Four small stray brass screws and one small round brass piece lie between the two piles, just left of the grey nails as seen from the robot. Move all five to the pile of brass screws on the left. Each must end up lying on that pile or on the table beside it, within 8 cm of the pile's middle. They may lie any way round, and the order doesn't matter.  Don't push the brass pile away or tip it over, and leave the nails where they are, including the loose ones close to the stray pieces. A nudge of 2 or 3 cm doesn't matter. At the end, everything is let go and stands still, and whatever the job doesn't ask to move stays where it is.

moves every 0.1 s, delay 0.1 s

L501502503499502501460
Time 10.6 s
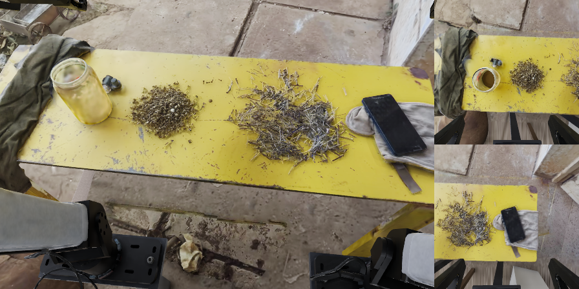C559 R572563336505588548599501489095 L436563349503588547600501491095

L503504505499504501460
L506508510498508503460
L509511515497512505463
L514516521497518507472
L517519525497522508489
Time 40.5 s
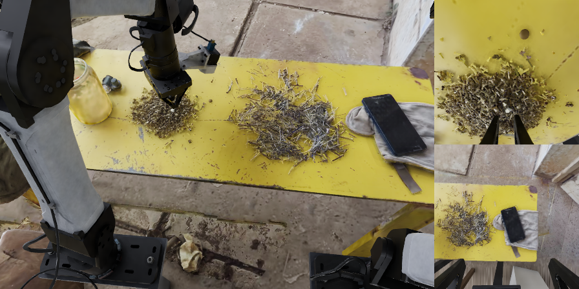C559 R572563336505588548599501489095 L466630357497600498552500415019

L514489522505492496500
L521488532507489496500
L527492536506486496500
L531497533503485496500
L526499524502487497500
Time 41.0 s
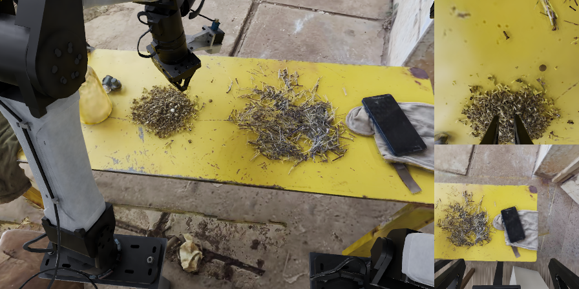C559 R572563336505588548599501489095 L473627369500600506562505422019

L524502520501486497500
L521503515500486498500
L521504515500487498500
L519506512499488498500
L515507507499489498500
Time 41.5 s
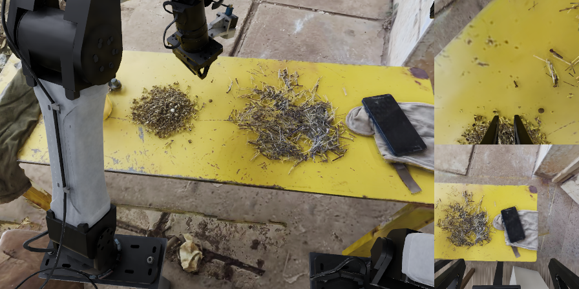C559 R572563336505588548599501489095 L482629377501600507573505432019

L512506505499491499500
L510505503499492499500
L508502503499495499500
L507503502499495499500
L506504501499496499500
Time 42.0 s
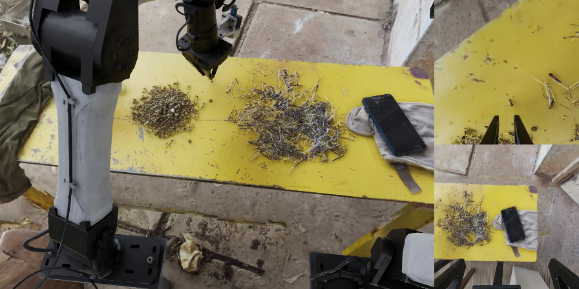C559 R572563336505588548599501489095 L485632379500600506579504438019

L507506500499496499500
L506505500499497499500
L506503501499497499500
L505501502
L504500501
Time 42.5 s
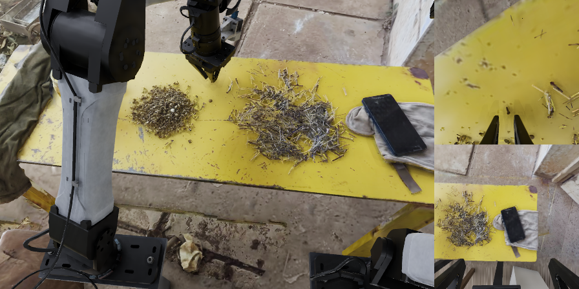C559 R572563336505588548599501489095 L486634379500600505581503441019

L503499499
L503499499
L503500499
L503500499
L503499499
L503499500
L503499499
L503499500
L503499500
L502499500
L502499500
L502499499
L502499499
L502499500
L502499499
L502499499
L502499499
L502499500
L502499500
L502499500
L502499500
L502499499
L502499500
L502500500
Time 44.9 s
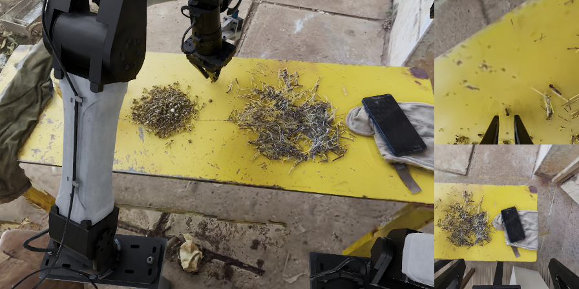C559 R572563336505588548599501489095 L487634379500600505581503442019

L501502499
L501505498499500500500
L500507498
L500509497498500500500
L500511497497500500500
L499511497497500501500
L500511497
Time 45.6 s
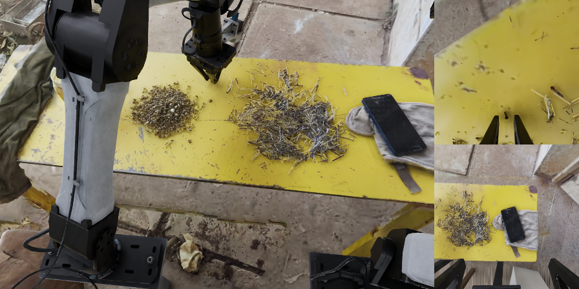C559 R572563336505588548599501489095 L487636378499600502581502442019

L499509497498500501500
L499512497
L500500500500500500500
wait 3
L500500500500500500487
L500500500500500500487
L500500500500500500494
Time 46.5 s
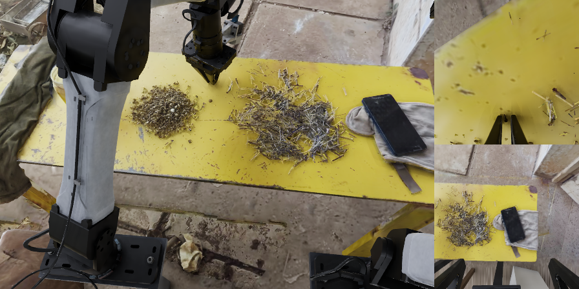C559 R572563336505588548599501489095 L487636378499600502581502442004

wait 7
L500496500500500500496
L500492500
L497485498
L495478496500501500507
L484475487
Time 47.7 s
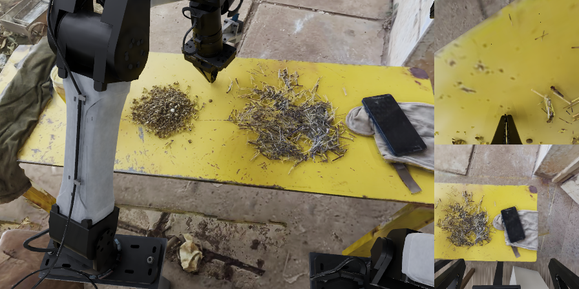C559 R572563336505588548599501489095 L486635377498600500581502442003

L475470480
L477472482
L471476482502502499500
L468484482502502499500
L465490477
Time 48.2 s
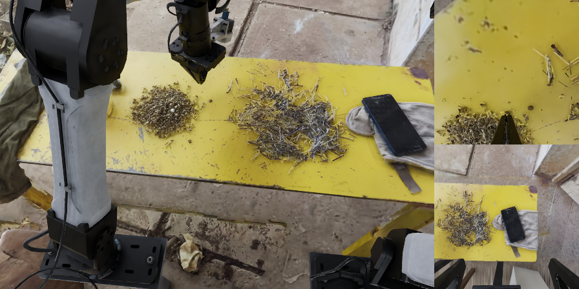C559 R572563336505588548599501489095 L478630370498600499581501441003

L465490478502503498500
L467489481504503497500
L471491483505504497500
L475493486504504498500
L483495492504504498500
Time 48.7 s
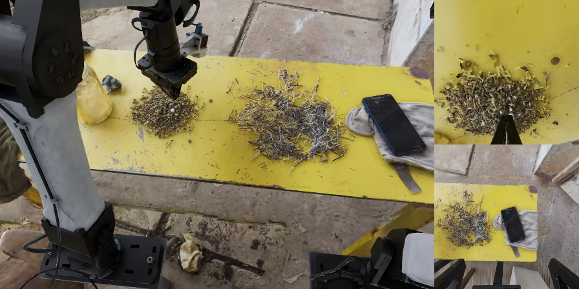C559 R572563336505588548599501489095 L465629359498600496580500441003

L488495496504504498500
L493495499504503498514
L496494501504502498514
L497493501504502498510
L497493501504501498500
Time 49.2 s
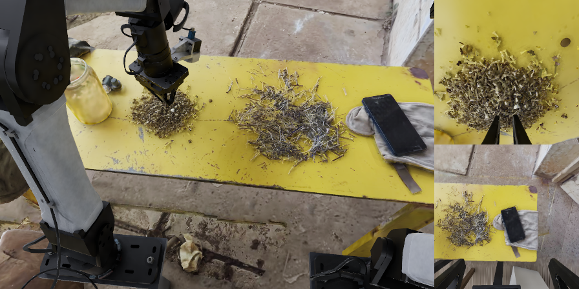C559 R572563336505588548599501489095 L463629358498600497579500439016

L497493501503501498500
L497493501503501498500
L502494503504501498500
L506494506504501498500
L518495512506501498500
L528497518507502498500
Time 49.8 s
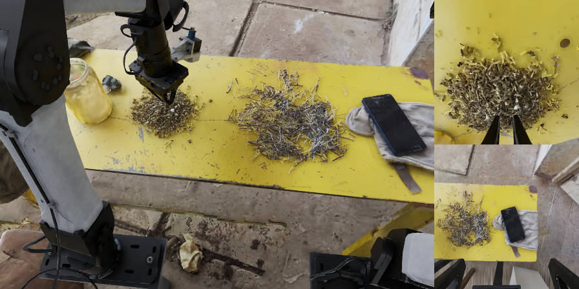C559 R572563336505588548599501489095 L465629359499600499578501438017

L539501520507502498500
L539505518505501498500
L532506514504500498500
L525505511504499498500
L521504509503499499500
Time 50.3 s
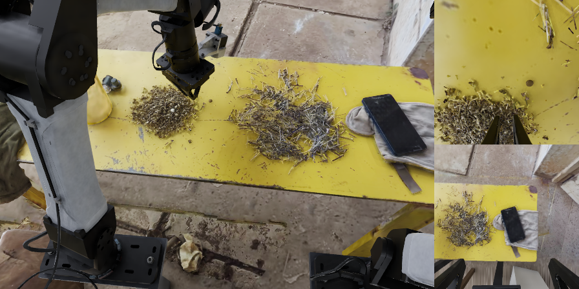C559 R572563336505588548599501489095 L478631363500600502576502435017

L519504507503499499500
L517503507503499499500
L511502505503499499500
L509501505
L508501505
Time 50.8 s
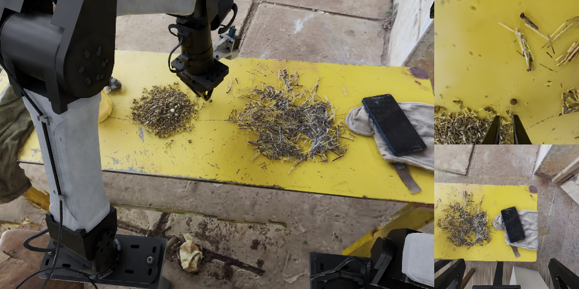C559 R572563336505588548599501489095 L483633364500600503576502435017

L510502505
L510503504502500500500
L508502504
L506501504
L503500505
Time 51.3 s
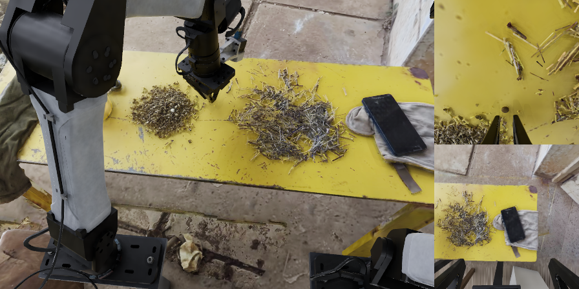C559 R572563336505588548599501489095 L486634363500600502576502435017

L502499505
L502499505
L501499505
L501499505
L501499505
L501499505
L501499505
L501499504
L500499503
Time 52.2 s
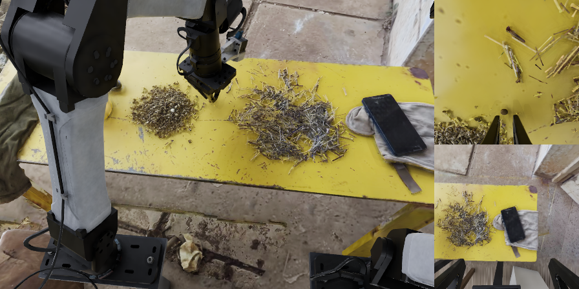C559 R572563336505588548599501489095 L487634364501600504576502435017

L500499502
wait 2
L499502500
L499505500500500501500
L499507499
L498509498498500502500
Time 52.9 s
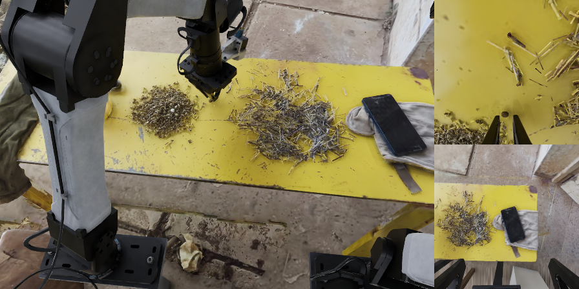C559 R572563336505588548599501489095 L487635364501600504576502435017

L497509497497500502500
L497509496497500502500
L497508496
L497507496498500502500
L500500500500500500500
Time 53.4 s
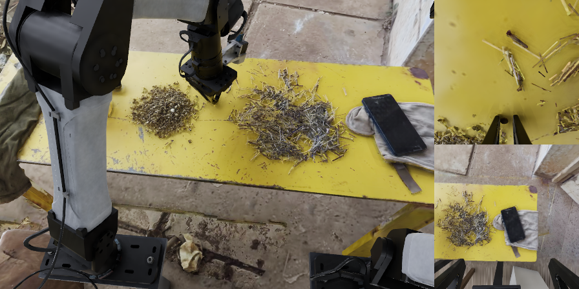C559 R572563336505588548599501489095 L487637364500600503576502435017

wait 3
L500500500500500500491
L500500500500500500491
L500500500500500500495
hold
hold
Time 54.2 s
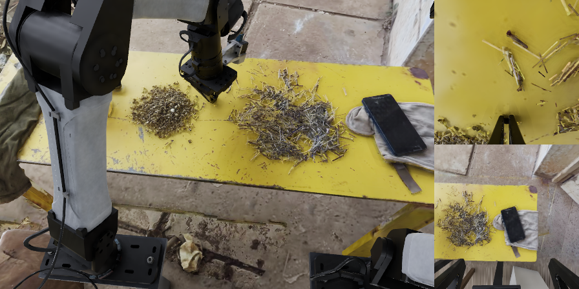C559 R572563336505588548599501489095 L487636364500600503576502435008

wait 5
L500496500
L500491500
L496483498
L491476496
L477474489498500501500
L466470485
L465473486
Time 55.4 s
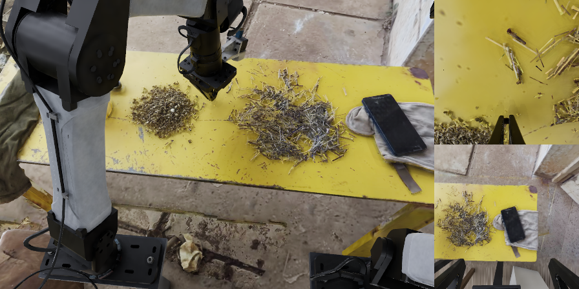C559 R572563336505588548599501489095 L483631364500600503577502436008

L458482481
L457490479498502501500
L465495481497503501500
L470495486
L474496487500503500500
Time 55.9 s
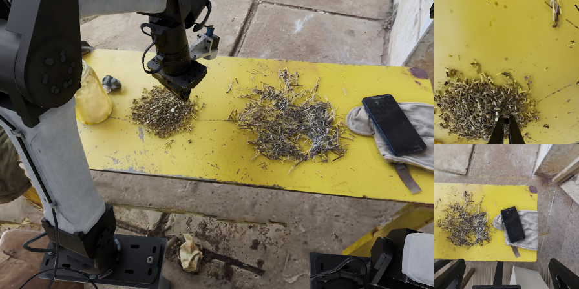C559 R572563336505588548599501489095 L471628359499600501577502436008

L477497486
L480496490500502500500
L488495495501502499507
L493495496500502499507
L495495496500502499505
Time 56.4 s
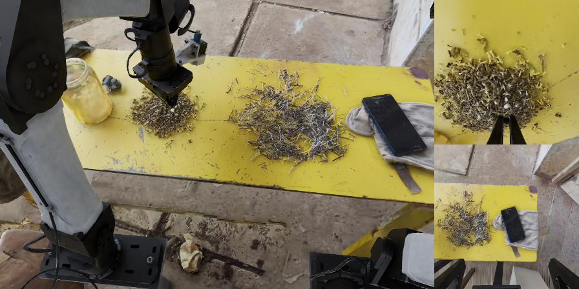C559 R572563336505588548599501489095 L465629356498600499577501436013

L496495496
L496495497
L496495497
L496490497
L496484497
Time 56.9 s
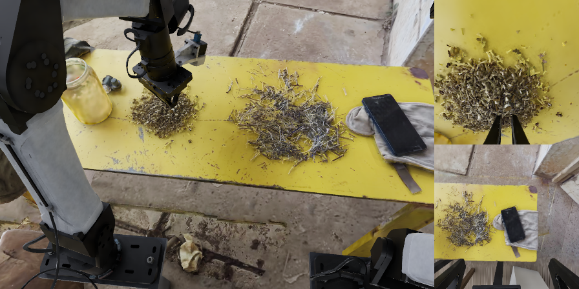C559 R572563336505588548599501489095 L465629356499600500576501435014

L495472496501500499540
L495461495501500499540
L491448493501500499529
L487441488500501500508
L483444482
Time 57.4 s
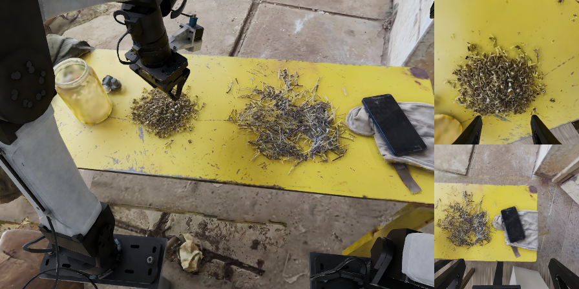C559 R572563336505588548599501489095 L463613357500600504576503435060

L481449478496501501500
L482461476495501501500
L483469477495501501500
L487478480496501501500
L490483485497501500500
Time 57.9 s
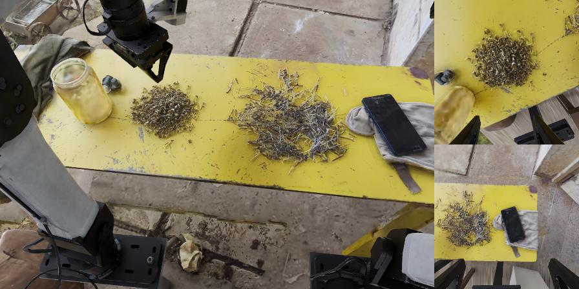C559 R572563336505588548599501489095 L458601353499600502576502435060

L494488489
L495490492
L497492493
L497492495
L498492495
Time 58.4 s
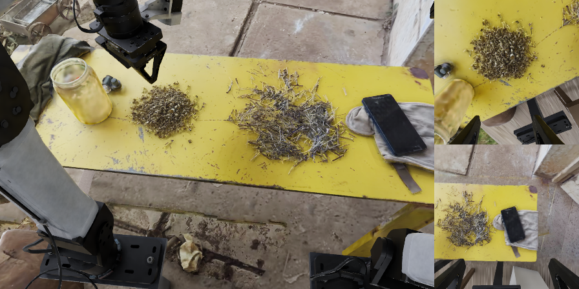C559 R572563336505588548599501489095 L457600351499600500576501435060

L498492496
L498492496
L498492496
L498492496
L498492496
L498493497
L499496497
hold
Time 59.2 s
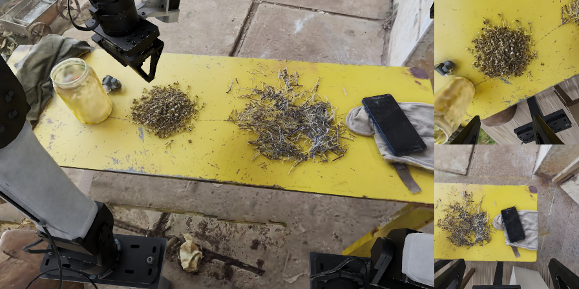C559 R572563336505588548599501489095 L456598351499600501576502435060

hold
hold
hold
hold
hold
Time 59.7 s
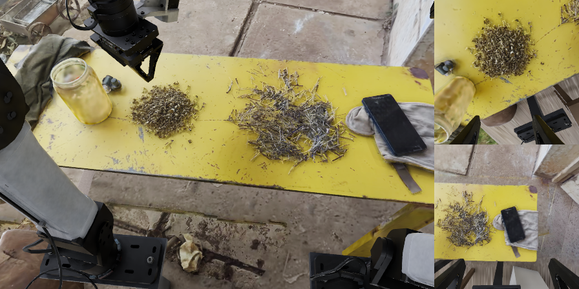C559 R572563336505588548599501489095 L456598350499600501576502435060

hold
hold
hold
hold
hold
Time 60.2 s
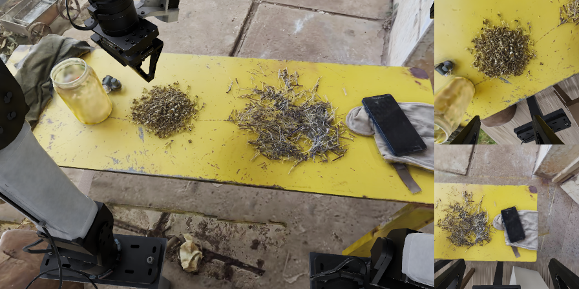C559 R572563336505588548599501489095 L457598350500600501576501435060

hold
hold
hold
hold
hold
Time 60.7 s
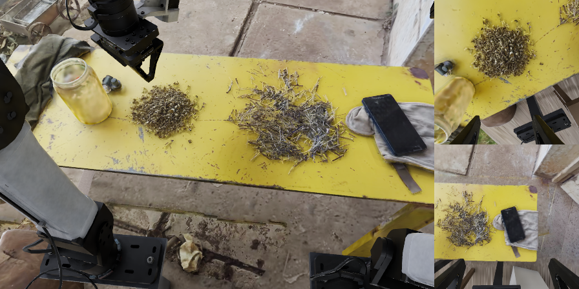C559 R572563336505588548599501489095 L457598350500600501576501435060

done
